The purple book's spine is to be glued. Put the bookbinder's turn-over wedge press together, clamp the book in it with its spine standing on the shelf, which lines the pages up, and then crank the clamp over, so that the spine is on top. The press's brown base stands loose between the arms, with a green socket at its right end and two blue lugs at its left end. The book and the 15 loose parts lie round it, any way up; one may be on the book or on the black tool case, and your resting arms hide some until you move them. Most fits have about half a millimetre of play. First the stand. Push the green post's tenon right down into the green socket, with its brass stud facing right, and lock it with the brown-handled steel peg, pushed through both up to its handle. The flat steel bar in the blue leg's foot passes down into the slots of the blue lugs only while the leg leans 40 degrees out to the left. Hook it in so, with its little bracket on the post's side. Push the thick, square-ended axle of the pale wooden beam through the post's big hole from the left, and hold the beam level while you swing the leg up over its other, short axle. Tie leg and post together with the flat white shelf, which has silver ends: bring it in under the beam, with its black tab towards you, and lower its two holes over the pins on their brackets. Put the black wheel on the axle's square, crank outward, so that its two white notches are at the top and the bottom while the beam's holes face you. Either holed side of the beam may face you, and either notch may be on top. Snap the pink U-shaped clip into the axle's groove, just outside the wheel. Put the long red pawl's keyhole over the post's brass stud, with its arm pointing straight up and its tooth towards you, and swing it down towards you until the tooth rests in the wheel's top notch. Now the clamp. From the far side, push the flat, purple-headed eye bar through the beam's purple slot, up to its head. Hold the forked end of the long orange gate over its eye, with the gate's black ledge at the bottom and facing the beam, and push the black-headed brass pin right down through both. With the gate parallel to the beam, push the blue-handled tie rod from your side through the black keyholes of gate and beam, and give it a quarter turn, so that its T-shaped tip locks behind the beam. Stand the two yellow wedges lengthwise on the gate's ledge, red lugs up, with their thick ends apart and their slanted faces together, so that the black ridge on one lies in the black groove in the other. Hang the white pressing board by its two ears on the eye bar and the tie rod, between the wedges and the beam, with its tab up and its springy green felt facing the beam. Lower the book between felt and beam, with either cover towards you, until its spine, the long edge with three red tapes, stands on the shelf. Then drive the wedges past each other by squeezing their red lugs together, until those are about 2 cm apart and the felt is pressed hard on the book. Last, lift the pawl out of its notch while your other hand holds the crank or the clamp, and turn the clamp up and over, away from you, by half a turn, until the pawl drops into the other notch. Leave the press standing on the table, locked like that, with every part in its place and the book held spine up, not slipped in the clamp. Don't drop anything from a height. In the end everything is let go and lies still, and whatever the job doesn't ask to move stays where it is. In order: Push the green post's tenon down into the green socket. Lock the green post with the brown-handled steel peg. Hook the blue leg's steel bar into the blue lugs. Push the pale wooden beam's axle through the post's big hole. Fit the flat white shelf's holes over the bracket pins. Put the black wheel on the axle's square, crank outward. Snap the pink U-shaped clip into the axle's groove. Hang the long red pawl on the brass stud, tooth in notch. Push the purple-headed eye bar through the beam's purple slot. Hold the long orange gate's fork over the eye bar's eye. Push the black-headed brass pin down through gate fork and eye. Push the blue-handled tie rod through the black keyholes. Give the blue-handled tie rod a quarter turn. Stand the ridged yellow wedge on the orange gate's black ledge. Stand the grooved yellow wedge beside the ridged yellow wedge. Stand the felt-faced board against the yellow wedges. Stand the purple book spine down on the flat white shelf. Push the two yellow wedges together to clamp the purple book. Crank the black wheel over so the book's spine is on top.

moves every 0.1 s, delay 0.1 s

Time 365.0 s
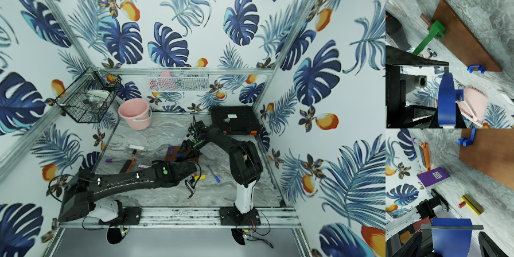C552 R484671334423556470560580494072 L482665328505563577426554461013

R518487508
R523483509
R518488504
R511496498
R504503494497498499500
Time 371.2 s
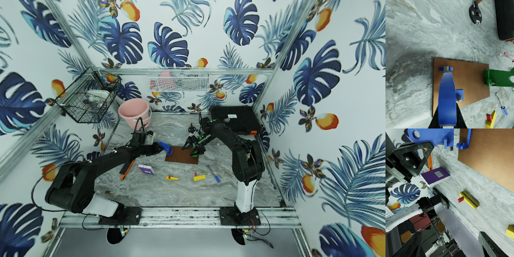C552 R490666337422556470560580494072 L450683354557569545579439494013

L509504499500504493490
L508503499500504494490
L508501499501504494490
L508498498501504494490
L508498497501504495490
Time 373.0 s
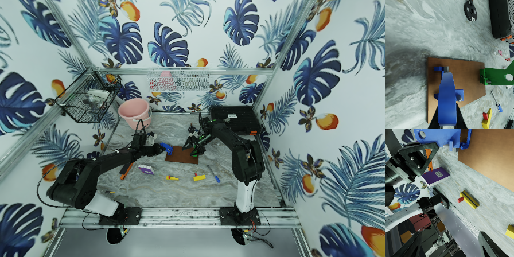C552 R490666337422556470560580494072 L452685353562566542575434493013

L500496503
L501496503
L500496503
L500497502
L500498501
hold
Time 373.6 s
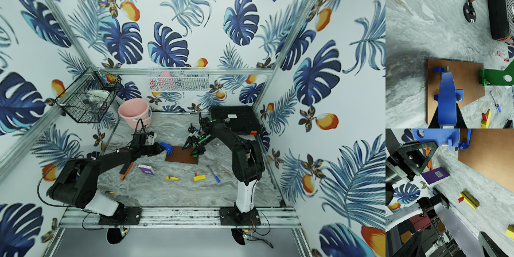C552 R490666337422556470560580494072 L452684354563565543574434492013

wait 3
L500502499
L501503498
L501505498
L500506498
L501506498
L501505498
L500504499
L500504499
L501504498
L500504498
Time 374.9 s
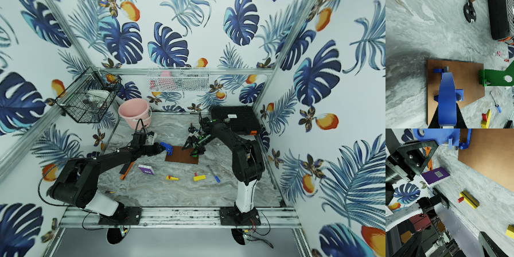C552 R490666337422556470560580494072 L452685354563565543574434492013

L500505498
L500506497
L500506497
L500505497
L500505498
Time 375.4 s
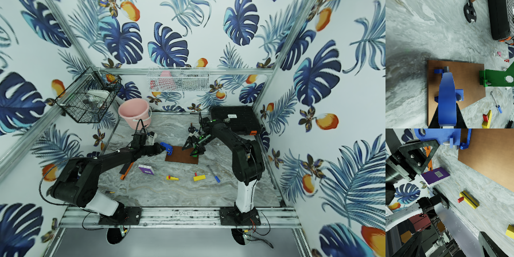C552 R490666337422556470560580494072 L452685354563565543574434492013

L500505497
L500507497
L500507497
L500507498
L500507498
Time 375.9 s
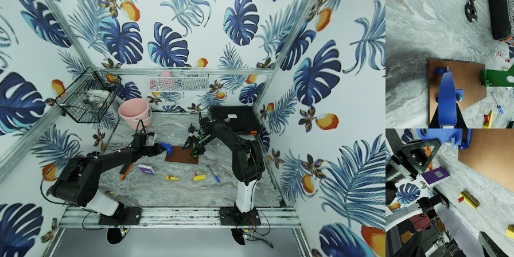C552 R490666337422556470560580494072 L452686354563565543574434492013

L500507498
L500508498
L500510497
L500511497
L499512497
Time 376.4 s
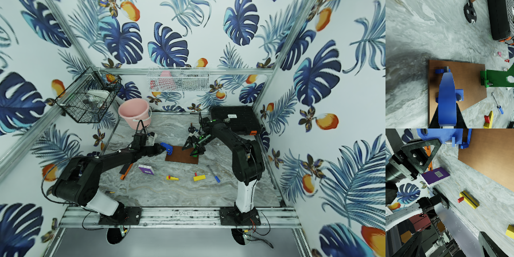C552 R490666337422556470560580494072 L452686355563564544574433491013

L499513496
L499513495497499502490
L498512494497499502490
L497512494496499502490
L497512495496499502490
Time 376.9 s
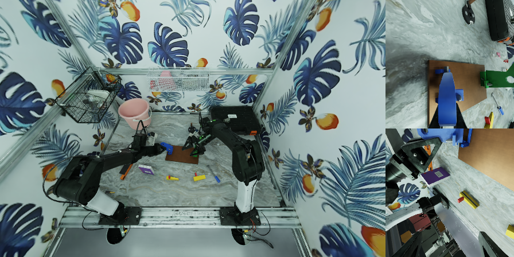C552 R490666337422556470560580494072 L452687355564562545573433489013

L497512495496499502490
L497512495496499502490
L497510495497499502490
L497510495496499502490
L497510496496499502490
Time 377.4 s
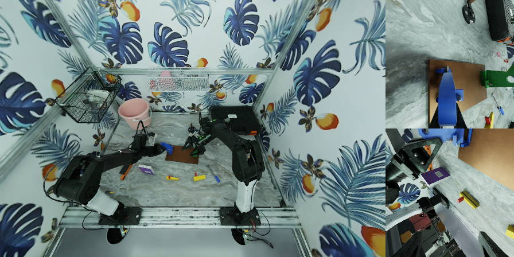C552 R490666337422556470560580494072 L452687355564562545573433489013

L497510496496499502490
L497510495496499502490
L497509495496499502490
L497509495496499502490
L497509495496499502490
L497509495496499502490
L497509495496499502490
L498509496496499502490
L498509497496500502490
L498509498496500502490
L499509499496501503490
L499509499496501503490
L499510500496501503490
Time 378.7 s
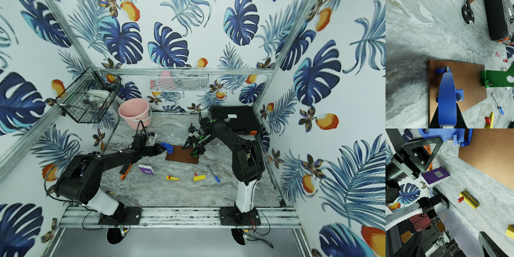C552 R490666337422556470560580494072 L453687356565562544573432488013

L498509498496501503490
L498509498496500503490
L498509497495500503490
L497507498496499503490
L498500498498500502490
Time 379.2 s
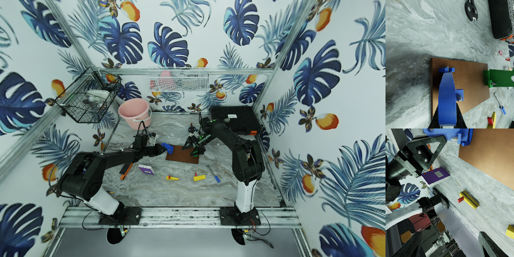C552 R490666337422556470560580494072 L453690356565563543573433489013

L498500498
L498501498
L498500498
L498500499
hold
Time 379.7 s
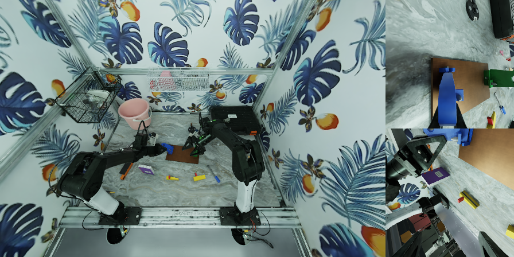C552 R490666337422556470560580494072 L453690356564564542574433490013

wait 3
L499500499500500499490
L499501499500500497490
L498502500499500493490
L498503500498500489490
L496505499497500486490
L496506500497500484490
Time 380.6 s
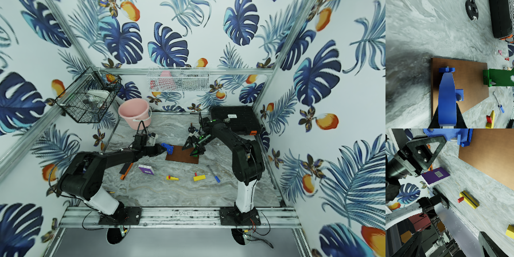C552 R490666337422556470560580494072 L452690355567562541570429491013

L498505500498500487490
L499503500499500491490
L500503499499500494490
L500503500499500496490
L500503500499500496490
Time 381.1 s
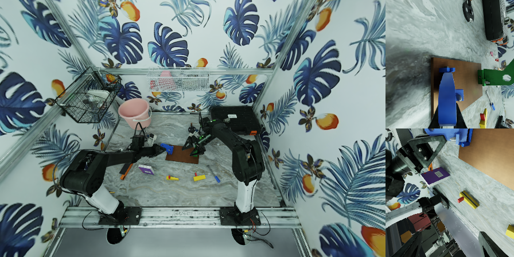C552 R490666337422556470560580494072 L452690356572557541565424491013

L500503500499500496490
L500502500499500497490
hold
hold
hold
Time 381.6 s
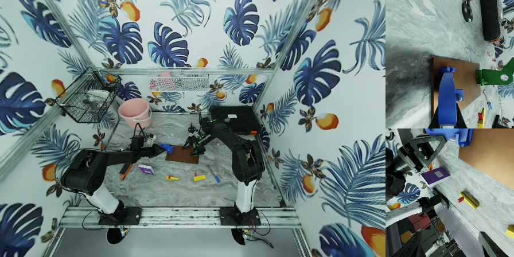C552 R490666337422556470560580494072 L451691356574554540562422492013

hold
R505501501500502497500
R509502501499505495500
R518505503497509491500
R526506503495512487500
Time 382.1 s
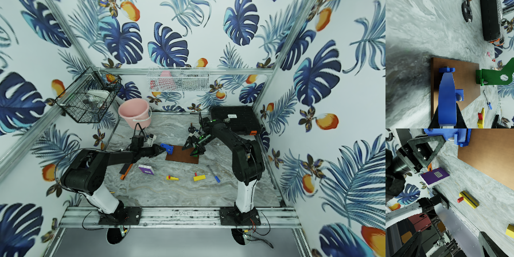C552 R491667337423557470562578491072 L451691356574554540562422492013

R533505504495514484496
R536504505495515483500
R538505503494517481494
R540507500492518480500
R541509499492519479500
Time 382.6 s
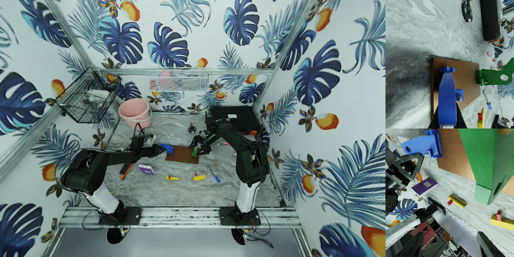C552 R502669340430568479571565474065 L451691356574554540562422492013

R542509500492519479500
R542509500492520479495
R543509500492520479495
R544509499492521478495
R544508499492521479500
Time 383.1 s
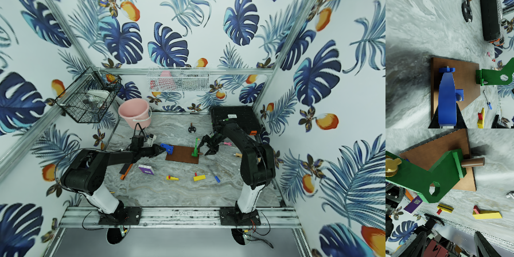C552 R515673342442581487575546452060 L451691356574554540562422492013

R544508498493522479500
R544508498493522479500
R544508498494522479495
R544507498494522479495
R545507498495523479494
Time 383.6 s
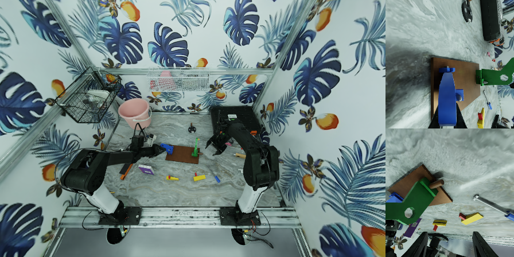C552 R528676344458591492569526432054 L451691356574554540562422492013

R545507498495523479500
R546507497495524480500
R546506498496524480500
R546507498496524480495
R546506498497524479495
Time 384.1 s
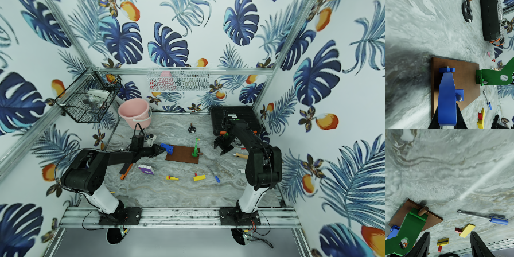C552 R541679345475597495552509415049 L451691356574554540562422492013

R545506498498524479495
R546507498498524479500
R547507499499524479500
R547507500499525479500
R547509500499525478494
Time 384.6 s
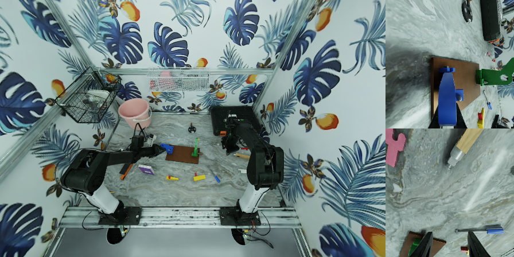C552 R554681346493600497528499404045 L451691356574554540562422492013

R547510499499525478494
R548512499499525478495
R549513499499525478500
R538510497499518483500
R535509496499517483500
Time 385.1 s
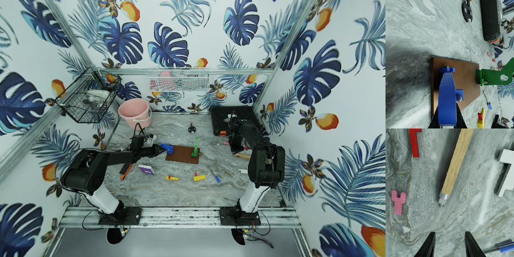C552 R567684348511599497501497400038 L451691356574554540562422492013

R533507496499516484500
R533508496498516484500
R528507495498512487500
R526504496499511488494
R524502497500510488494
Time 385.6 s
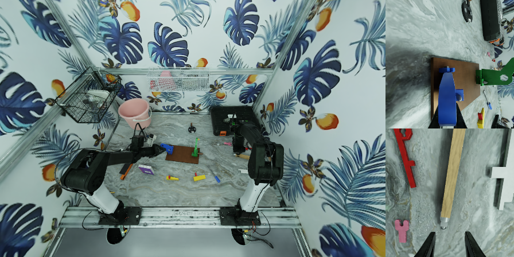C552 R573686348521598495487498401035 L451691356574554540562422492013

R524502497499509488500
R524503497499509489500
R523502497499509489500
R523500498500509489500
R522500498500508489500
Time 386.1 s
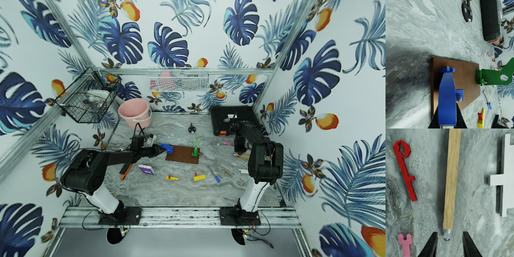C552 R577688348526596493478499402032 L451691356574554540562422492013

R519499498500506491500
R516498498499505492500
R514498498499503493500
R513498497499503493500
R513498496499503493500
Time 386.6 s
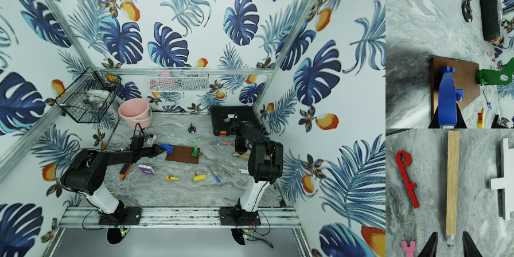C552 R578688349528596493475500403032 L451691356574554540562422492013

R513498496499502494500
R511498496498502495500
R508499497498501496500
R504500497
R501500498
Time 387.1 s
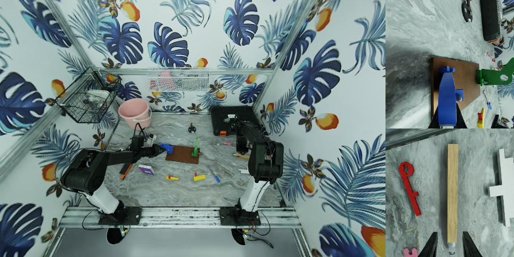C552 R582688348533594491473501404032 L451691356574554540562422492013

hold
R499499499
R498500499
hold
hold
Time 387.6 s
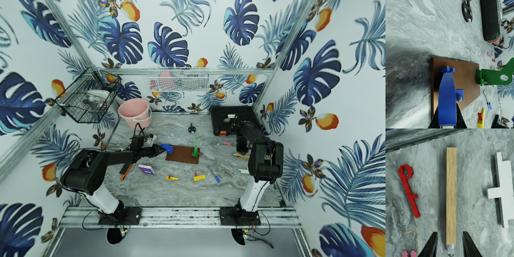C552 R582688348534594490473500404032 L451691356574554540562422492013

hold
R500505500
R500509500
R501517499
R502523499
R502526498
R502520500
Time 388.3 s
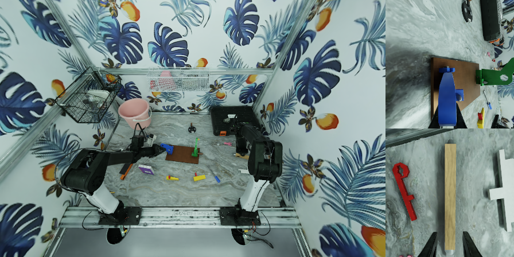C552 R582692347534594489473499404032 L451691356574554540562422492013

R502516501
R502513502
R503514500
R502513499
R502513499
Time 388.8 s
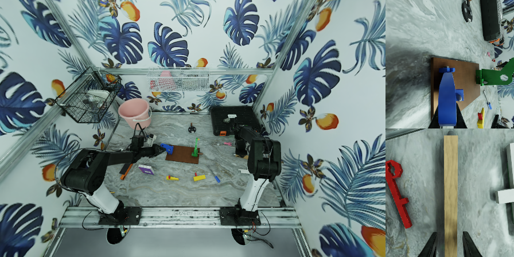C552 R583696347534594490472500404032 L451691356574554540562422492013

R502513499
R502513499
R502512498
R501509499
R501507499
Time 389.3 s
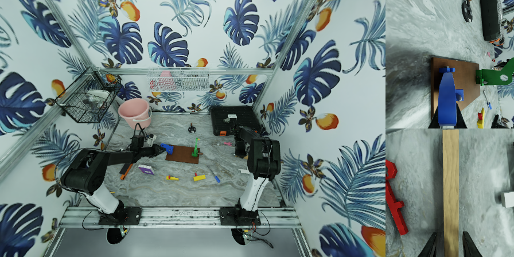C552 R583699348534594490472500404032 L451691356574554540562422492013

R501506498
R501506497
R501506497
R500504498
hold
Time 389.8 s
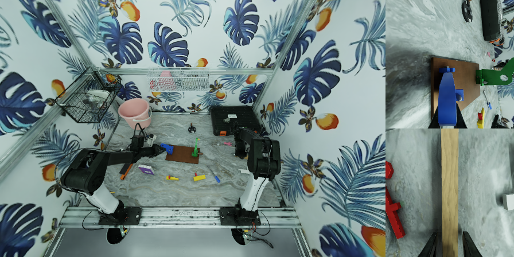C552 R583700347534594490473500404032 L451691356574554540562422492013

hold
hold
hold
hold
hold
R500500499500501501468
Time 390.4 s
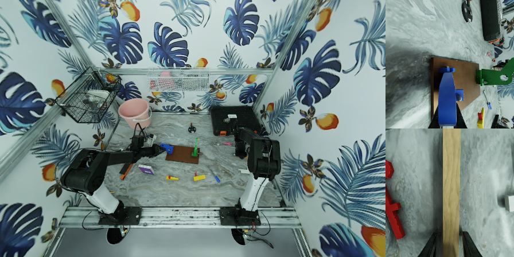C552 R583700347534594491473500404032 L451691356574554540562422492013

R500500499500501501468
R499500500500501501485
R499500500500501501484
R500500500500501501484
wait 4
R499494500
R500488500
R498474500500499500490
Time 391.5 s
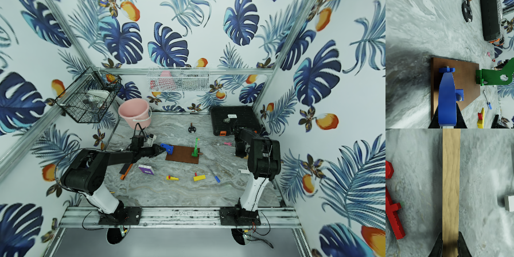C552 R583700347533594490473500404016 L451691356574554540562422492013

R496462501500497499490
R489451505501490500490
R483443507502484500490
R475439507502477502490
R470440506501473502490
